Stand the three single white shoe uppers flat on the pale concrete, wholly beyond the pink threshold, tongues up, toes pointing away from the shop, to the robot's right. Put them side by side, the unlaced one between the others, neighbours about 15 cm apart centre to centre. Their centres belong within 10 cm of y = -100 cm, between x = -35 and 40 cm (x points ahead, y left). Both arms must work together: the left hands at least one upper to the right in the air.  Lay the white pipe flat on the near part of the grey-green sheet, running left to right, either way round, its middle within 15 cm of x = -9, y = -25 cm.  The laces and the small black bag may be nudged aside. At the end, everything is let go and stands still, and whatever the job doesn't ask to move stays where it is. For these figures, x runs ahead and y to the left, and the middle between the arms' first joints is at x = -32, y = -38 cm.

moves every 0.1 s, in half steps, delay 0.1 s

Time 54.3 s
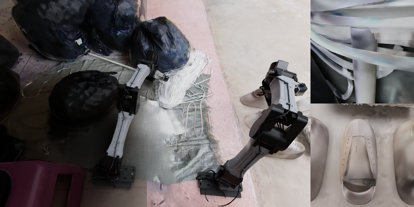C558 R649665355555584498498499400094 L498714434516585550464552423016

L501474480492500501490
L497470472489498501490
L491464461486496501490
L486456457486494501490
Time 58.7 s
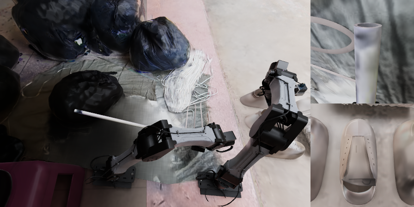C558 R649665355555584498498499400094 L544706321479586547479543412016

L536502516511492449490
L539504516506494455490
L539508516505496463490
L534502515503498471490
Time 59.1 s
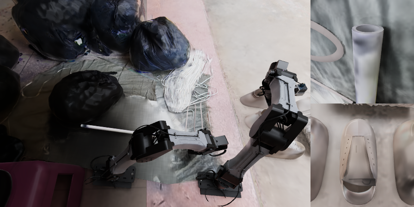C558 R649665355555584498498499400094 L545712321489586551489550414016

L527498512500500474490
L527498512498498477490
L527498512497498479490
L525496513497498479514
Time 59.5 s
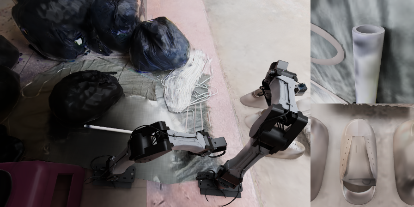C558 R649665355555584498498499400094 L545712321491585553489552415016

L526494516497498479508
L525470510495498481521
L525450498492498481513
L523418491491500482511
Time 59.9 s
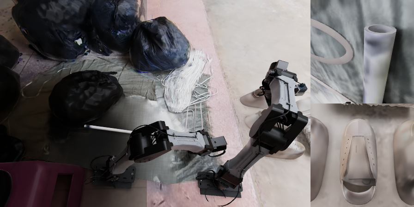C558 R649665355555584498498499400094 L545711323492584554491554416036

L521388487491500485500
L521356494496498486500
L517334504503496484500
L507364511504494485500
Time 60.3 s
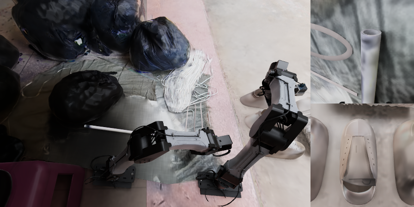C558 R649665355555584498498499400094 L549702318492587548489548413039

L494398513506494487500
L490424515506496487500
L498428519507496482500
L505428519507496479500
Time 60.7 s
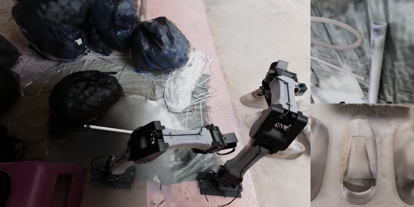C558 R649665355555584498498499400094 L547698317489587548488547412039

L508428519508496478500
L509432518507496479500
L509444515507496482500
L507464514505496488500
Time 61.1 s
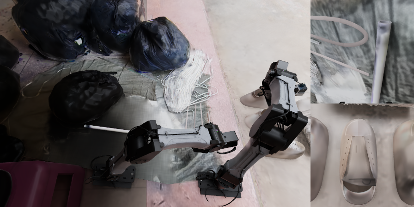C558 R649665355555584498498499400094 L548691318495587549491548413039

L505482512505498494500
L504494508
L503498505
L503500503
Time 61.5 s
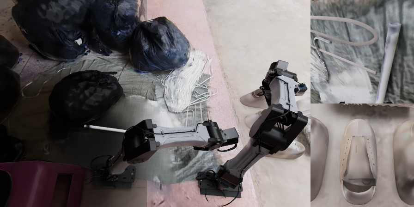C558 R649665355555584498498499400094 L548689319496586550493550414039

hold
hold
hold
hold
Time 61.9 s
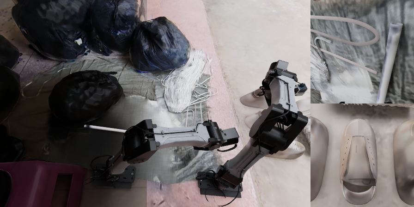C558 R649665355555584498498499400094 L548689319496586551493550414039

hold
hold
hold
hold
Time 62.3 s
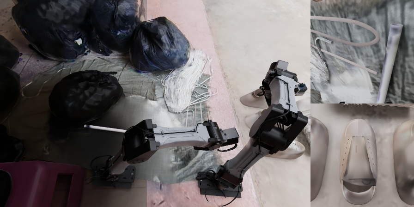C558 R649665355555584498498499400094 L549689319496586551494550414039

hold
hold
hold
hold
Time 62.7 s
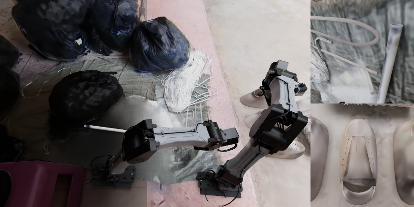C558 R649665355555584498498499400094 L549689319496586551494550414039

hold
hold
hold
hold
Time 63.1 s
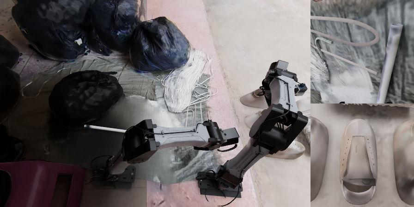C558 R649665355555584498498499400094 L549689319496586551494550414039

done
